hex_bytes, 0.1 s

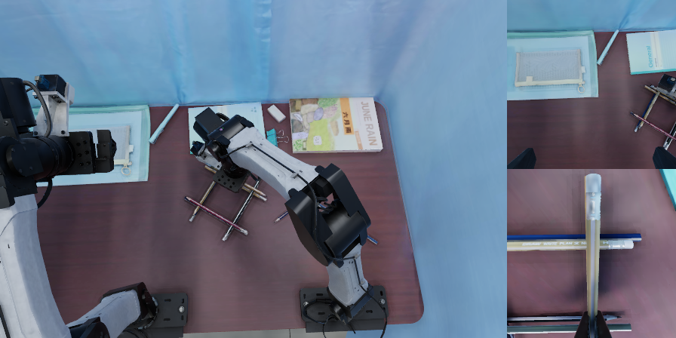R -32 819 283, 1 100 1, 50 -1 87, 6. L -289 553 248, 0 87 50, 100 -1 3, 95. Camera 867, 1 93 36, 100 -1 0

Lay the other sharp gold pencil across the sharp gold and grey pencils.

7F87FF80F800800800FFF800800800800800800000
